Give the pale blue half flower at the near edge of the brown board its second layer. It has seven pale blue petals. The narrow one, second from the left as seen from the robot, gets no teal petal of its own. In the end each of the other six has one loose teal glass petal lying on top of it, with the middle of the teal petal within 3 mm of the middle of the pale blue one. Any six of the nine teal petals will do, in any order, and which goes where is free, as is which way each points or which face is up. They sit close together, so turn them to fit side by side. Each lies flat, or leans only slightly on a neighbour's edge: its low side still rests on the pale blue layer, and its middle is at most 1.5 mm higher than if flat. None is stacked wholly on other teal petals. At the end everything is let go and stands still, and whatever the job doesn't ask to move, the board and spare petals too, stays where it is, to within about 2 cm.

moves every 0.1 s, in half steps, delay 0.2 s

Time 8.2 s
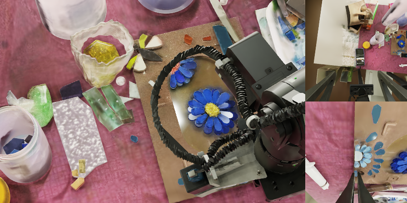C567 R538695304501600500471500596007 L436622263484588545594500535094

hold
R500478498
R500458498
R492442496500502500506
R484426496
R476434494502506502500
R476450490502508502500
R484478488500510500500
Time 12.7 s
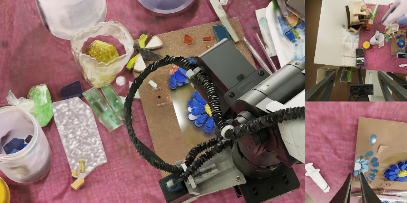C567 R531694303501600500465500594019 L436622263484588545594500535094

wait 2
R500478500
R500458500
R482446502500502500500
R460434508504506504500
R430444510506508504500
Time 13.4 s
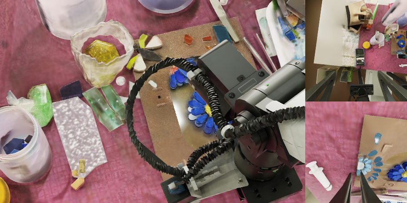C567 R531692302503600498465503594019 L436622263484588545594500535094

R416462502504512504500
R434480500502512502500
R444498500500514498500
R450502504500516498500
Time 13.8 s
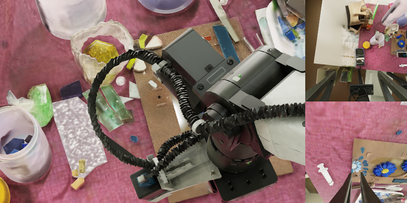C567 R520686302500600501464499593019 L436622263484588545594500535094

R456498508502514500500
R466508508502512502500
R480516510502510502500
R480522512502508502500
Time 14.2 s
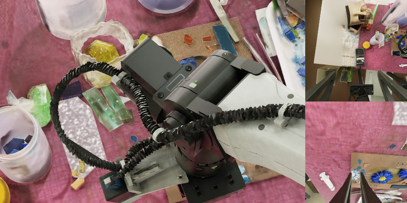C567 R514688301501600499468501595019 L436622263484588545594500535094

R478524512504502502500
R474522514506498504500
R474518514506496506500
R478518514506494506500
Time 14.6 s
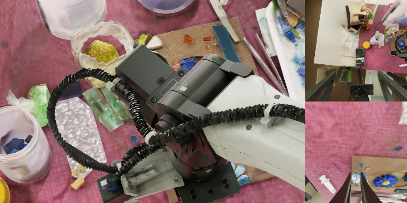C567 R513691300503600497469503595019 L436622263484588545594500535094

R480520514506492504500
R482520512506492504500
R484520510504492504500
R486518510504492504500
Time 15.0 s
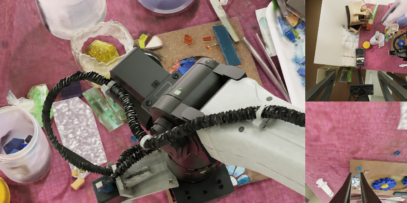C567 R512692300502600498467502594019 L436622263484588545594500535094

R488516510504492504500
R488514510504494502500
R488512510504496502500
R488512510504496502500
